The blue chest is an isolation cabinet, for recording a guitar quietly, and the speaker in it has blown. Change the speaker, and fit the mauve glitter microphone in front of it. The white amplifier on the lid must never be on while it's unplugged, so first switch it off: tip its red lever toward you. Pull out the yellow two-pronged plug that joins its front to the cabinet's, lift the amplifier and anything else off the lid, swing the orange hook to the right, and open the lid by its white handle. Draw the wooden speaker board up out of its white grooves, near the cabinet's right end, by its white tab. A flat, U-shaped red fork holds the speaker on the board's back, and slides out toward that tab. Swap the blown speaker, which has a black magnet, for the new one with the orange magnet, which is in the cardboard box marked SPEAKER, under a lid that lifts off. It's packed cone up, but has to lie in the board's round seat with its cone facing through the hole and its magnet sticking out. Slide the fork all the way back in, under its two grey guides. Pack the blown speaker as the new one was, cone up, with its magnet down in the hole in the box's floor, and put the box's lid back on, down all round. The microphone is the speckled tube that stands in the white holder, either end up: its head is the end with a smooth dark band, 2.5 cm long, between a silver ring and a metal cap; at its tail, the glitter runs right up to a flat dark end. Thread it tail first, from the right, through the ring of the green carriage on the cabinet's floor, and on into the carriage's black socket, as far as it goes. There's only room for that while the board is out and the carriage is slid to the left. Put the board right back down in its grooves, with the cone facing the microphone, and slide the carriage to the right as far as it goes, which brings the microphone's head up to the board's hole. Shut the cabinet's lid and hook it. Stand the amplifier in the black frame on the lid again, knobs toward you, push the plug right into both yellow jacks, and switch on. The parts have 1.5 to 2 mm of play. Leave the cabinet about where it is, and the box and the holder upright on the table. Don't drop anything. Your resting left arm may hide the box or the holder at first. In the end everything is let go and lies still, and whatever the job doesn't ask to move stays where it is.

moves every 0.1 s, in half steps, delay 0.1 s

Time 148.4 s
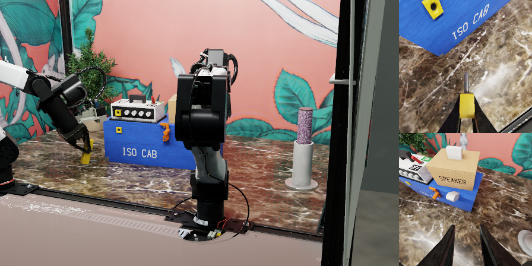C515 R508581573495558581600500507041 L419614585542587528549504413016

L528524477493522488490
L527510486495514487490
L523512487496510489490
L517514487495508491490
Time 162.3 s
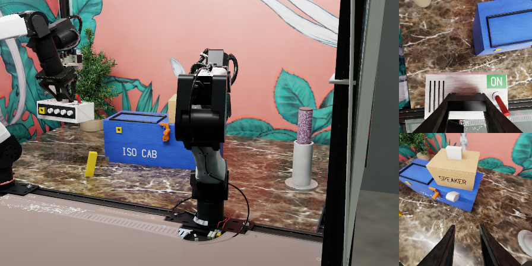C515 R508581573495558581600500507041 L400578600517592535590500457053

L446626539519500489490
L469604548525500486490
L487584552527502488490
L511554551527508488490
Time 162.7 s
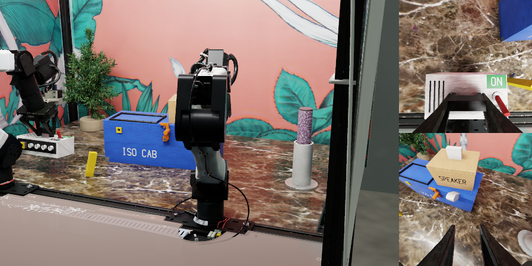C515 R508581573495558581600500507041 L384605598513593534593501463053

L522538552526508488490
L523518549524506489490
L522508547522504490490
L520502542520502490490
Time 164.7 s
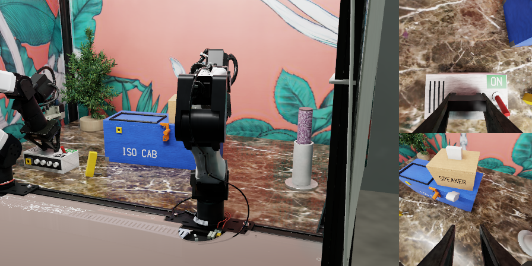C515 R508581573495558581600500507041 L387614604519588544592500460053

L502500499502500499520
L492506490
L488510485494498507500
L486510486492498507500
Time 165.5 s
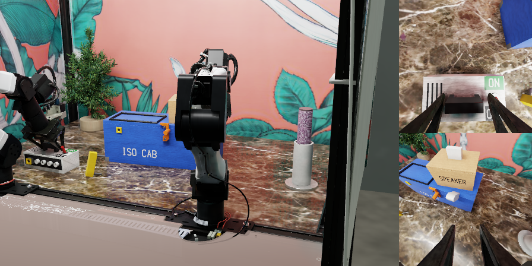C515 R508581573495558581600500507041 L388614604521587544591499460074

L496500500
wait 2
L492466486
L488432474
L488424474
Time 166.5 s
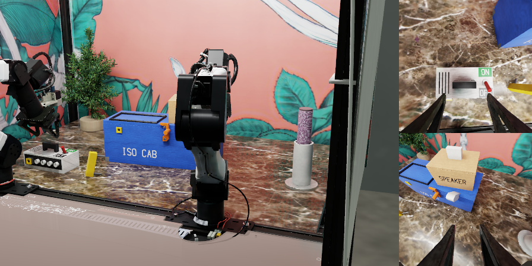C515 R508581573495558581600500507041 L390601601523588542588499452068

L666396534509578473492
L673392535513576467488
L677386534516576464492
L681388532518574461489
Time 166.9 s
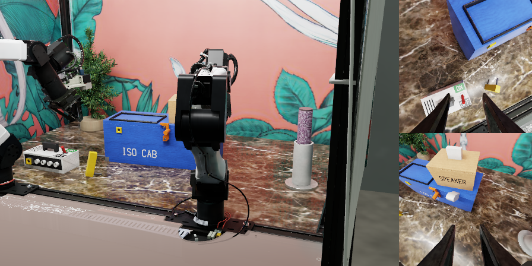C515 R508581573495558581600500507041 L414588606543586529565492424053

L685392531519574461493
L690408529519572461500
L692420526519572459500
L696430527518570457500
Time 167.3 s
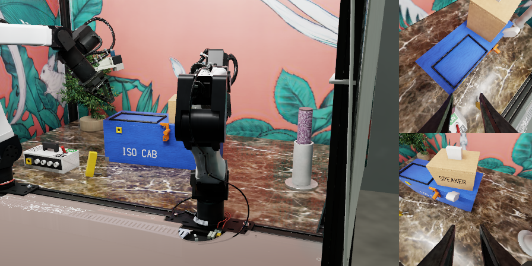C515 R508581573495558581600500507041 L441576611561578515536489407046

L697434529520570456500
L698434526521568454500
L699434523522568451500
L673452512520556456500
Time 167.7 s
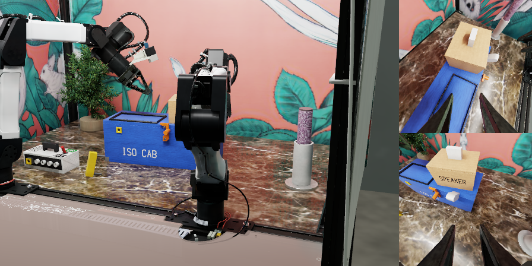C515 R508581573495558581600500507041 L467572617573569501509491401046

L647472500516544464500
L590482490510530475500
L552476491507520480500
L526470496506514483500
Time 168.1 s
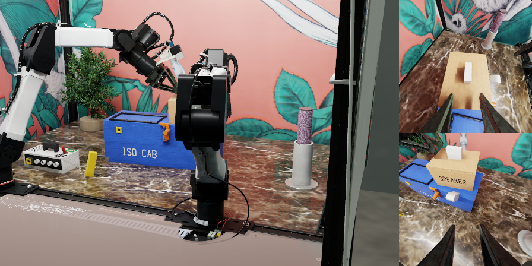C515 R508581573495558581600500507041 L487572617578561489490495401046

L520468501506510483500
L519472499506510483500
L517478500505510485500
L515480501506508487500
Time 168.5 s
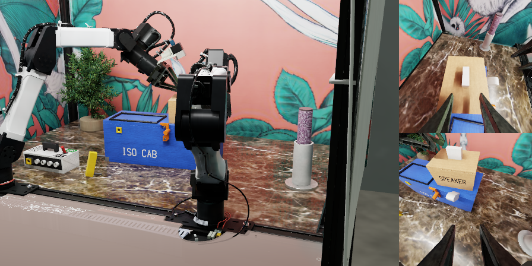C515 R508581573495558581600500507041 L488570617580559489488497401046

L510488503503506490500
L508494504502502495500
L503500503
L500502504
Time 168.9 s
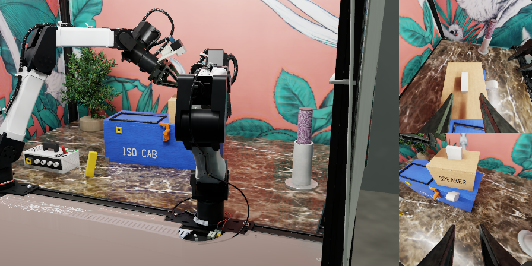C515 R508581573495558581600500507041 L490568617582555487485500401046

L499502503
L499502503
L499502503
hold
hold
L496502501
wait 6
L512510498
L525516497
L535520496
L537520495
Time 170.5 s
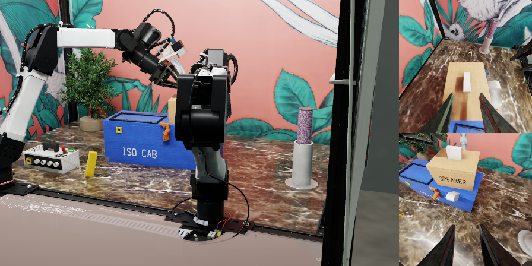C515 R508581573495558581600500507041 L491570618582556488486499401046

L531510492
L528502494
L526496496502500495500
L526498496502500495500
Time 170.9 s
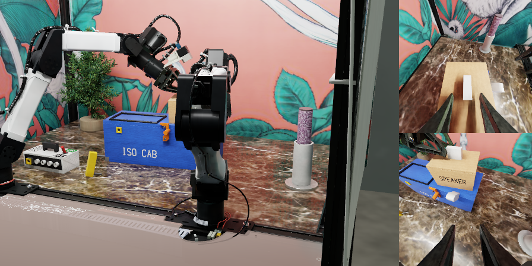C515 R508581573495558581600500507041 L494572617581557487486498401046

L528502494
L529506493
L529504493
L524500495
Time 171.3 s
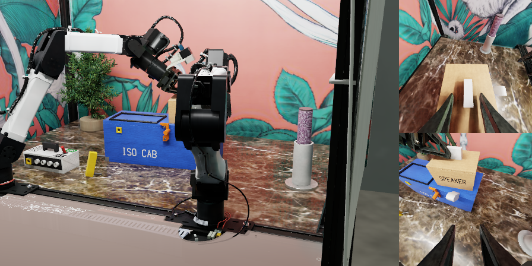C515 R508581573495558581600500507041 L496574617581557487486498401046

L518496496
L514494497
L514494497
L514494497
L514494497
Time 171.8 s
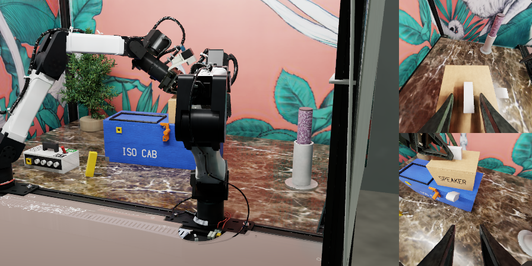C515 R508581573495558581600500507041 L497574617581557488486499401046

L511496496
L507498497
hold
hold
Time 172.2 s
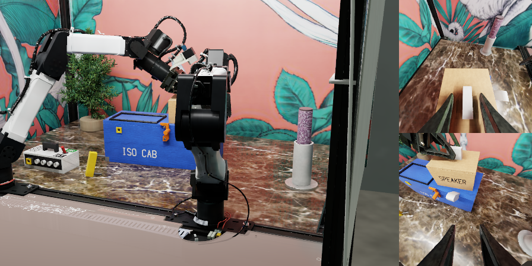C515 R508581573495558581600500507041 L499574616582556488486499401046

hold
hold
hold
L500500500500500500460
L500500500500500500460
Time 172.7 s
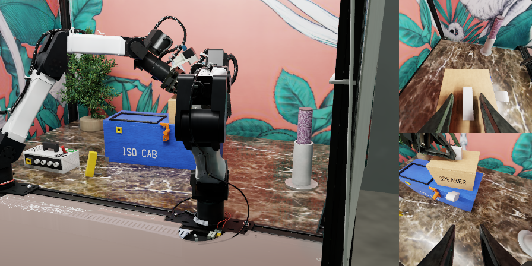C515 R508581573495558581600500507041 L499574616582556488486499401036

L500500500500500500475
L498500501500500500486
L498500501500500500486
L498500501500500500486
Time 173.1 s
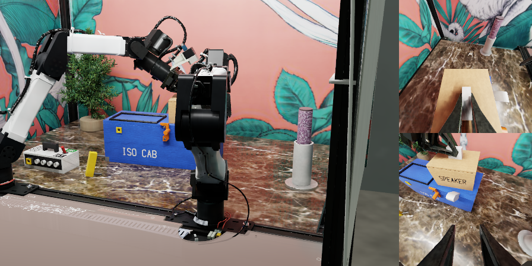C515 R508581573495558581600500507041 L499574616582555488486499401014

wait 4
L499490498
L499478498
L499452498
L500432500
L495446498
L487476494496500506490
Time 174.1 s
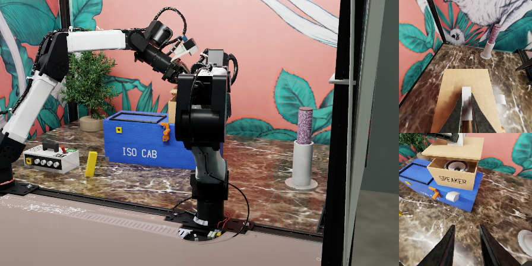C515 R508581573495558581600500507041 L500562617585552489486503401014

L424510497493492509490
L367516505493484509490
L320496510497474503490
L310440524508470488490
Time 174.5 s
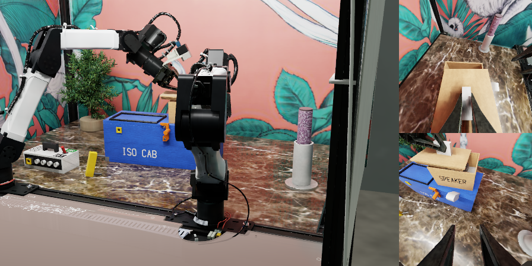C515 R508581573495558581600500507041 L488571616579560489490495401014

L315438525510466488490
L324452519509466490490
L326470514506462493490
L321480514505458496490
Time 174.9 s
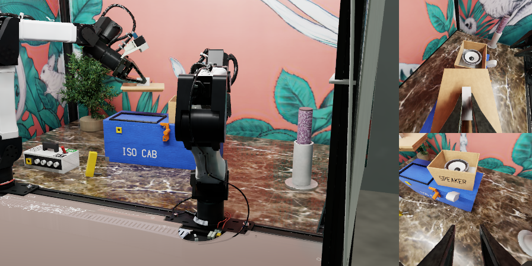C515 R508581573495558581600500507041 L457565621582557507510498401014

L321482512505454496490
L320484510503450497490
L318492504499444498490
L319500502496440500490
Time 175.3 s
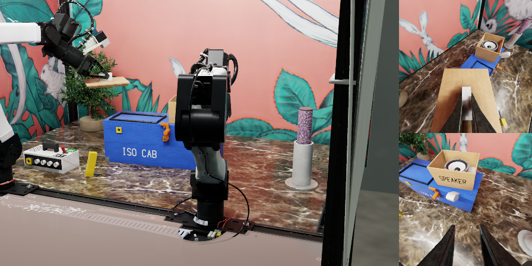C515 R508581573495558581600500507041 L422561626576555536542502409014

L320504497494436500490
L321508497494434500490
L334528496491436499490
L348548493493440498490
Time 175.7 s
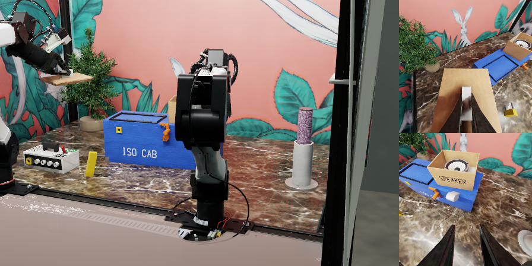C515 R508581573495558581600500507041 L390560630554554564575503434014

L375588491492450496490
L393614493497458497490
L410630500503466497490
L416632508508470499490
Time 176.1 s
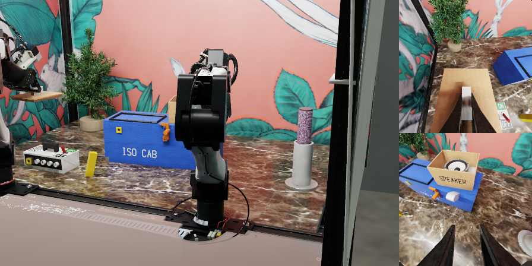C515 R508581573495558581600500507041 L371577628536559572590498457014

L416628516515472501490
L416622521518474504490
L420614526521476505490
L425604528522480507490
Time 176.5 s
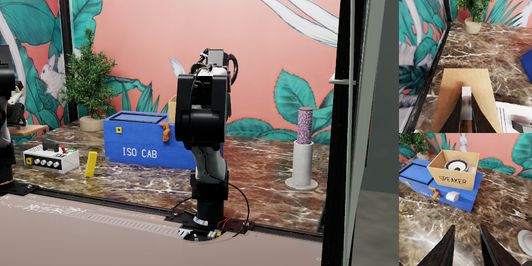C515 R508581573495558581600500507041 L357605627523563575597494476014

L449570530525488510490
L466540530526496512490
L481506529526502512490
L487496522521502509490
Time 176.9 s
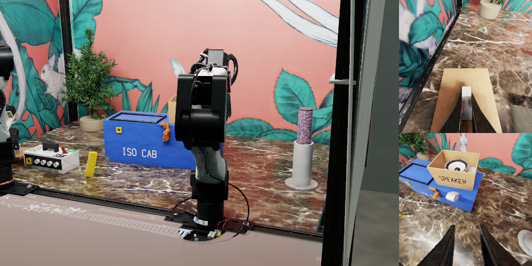C515 R508581573495558581600500507041 L350622629516560578598496483014

L495498510515502507490
L501504504512502504490
L504508500507502502490
L504510499506502500490
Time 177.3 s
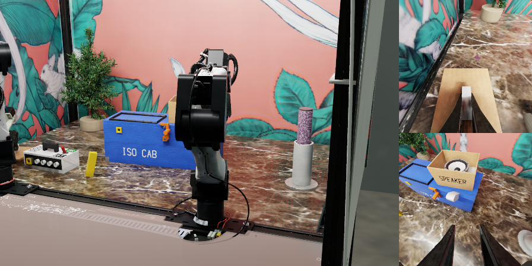C515 R508581573495558581600500507041 L348623631514557581599500483014

L505508496
L506508493
L505508492
L507508489
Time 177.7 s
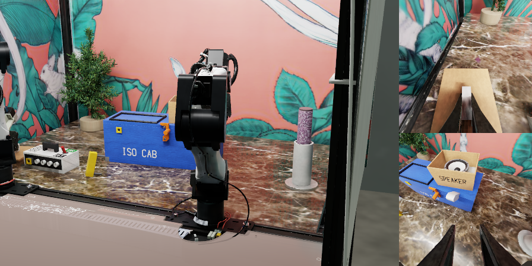C515 R508581573495558581600500507041 L348623632515555582598500482014

L506510487
L506510487
L507510489
L507510489
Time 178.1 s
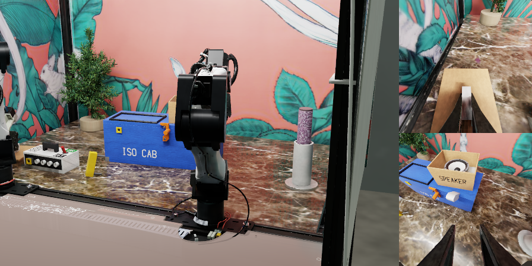C515 R508581573495558581600500507041 L348623632515553583598501482014

L505512490
L505512490495500498490
L505512490495500498490
L505512490493500498490
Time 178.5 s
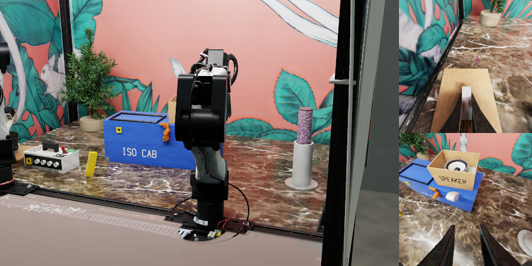C515 R508581573495558581600500507041 L348623632515553584598501482014

L505512490493500498490
L504508494493500498490
L501504497
L499504498496500500525
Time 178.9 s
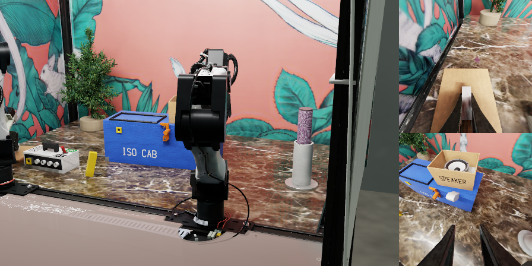C515 R508581573495558581600500507041 L349623631515554583598500482014

L498502501496500500525
L497500503498500501520
L492494507
L490494508
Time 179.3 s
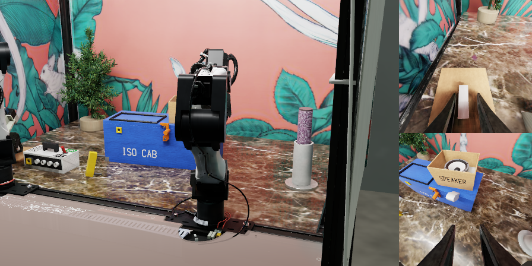C515 R508581573495558581600500507041 L350624630517555582598499480037

L490494508
L490494508
L492494507
L492494507
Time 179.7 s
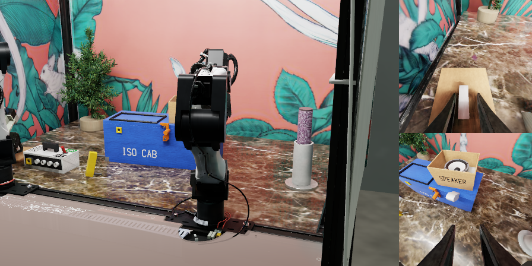C515 R508581573495558581600500507041 L350624631517556581598498480037

L492494507
L494494507
L496494506
L500494504
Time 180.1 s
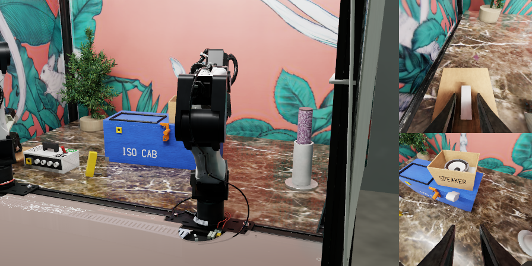C515 R508581573495558581600500507041 L349624631516556581598499482037

L500494504
L501494504
L501496504
L501496504
L500496504
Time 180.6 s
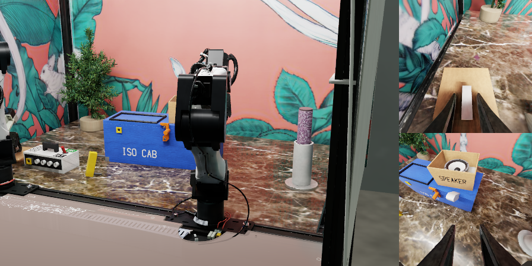C515 R508581573495558581600500507041 L348624631515556581598499483037

L501496502
L501496504
L503496503
L501496504
L501496502
hold
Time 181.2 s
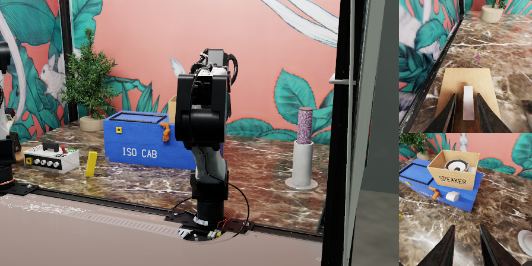C515 R508581573495558581600500507041 L348624631514556582599500483038

hold
L500474483
L496450467
L497438458
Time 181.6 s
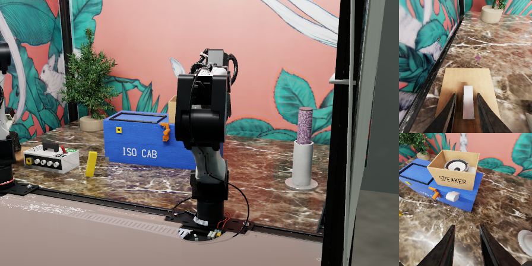C515 R508581573495558581600500507041 L348622630514555582599500484038

L503448456
L555466458488520492500
L602470459484534491500
L647452464485552493500
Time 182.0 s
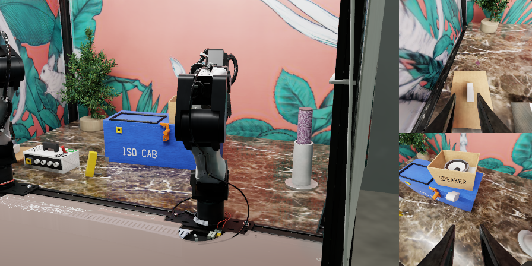C515 R508581573495558581600500507041 L350610626515553583598504480038

L668442463483562494500
L672440457481568494496
L668446452478568498500
L661448450477568502500
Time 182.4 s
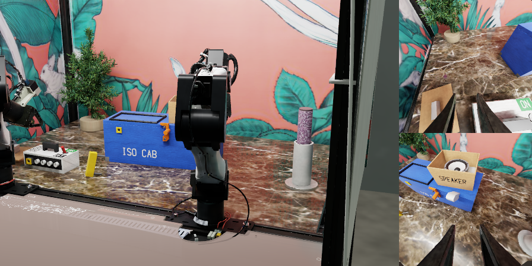C515 R508581573495558581600500507041 L379596623547554570582503443035

L656444454481568505500
L649440459483564506500
L645442465484562508500
L643440465488556509495
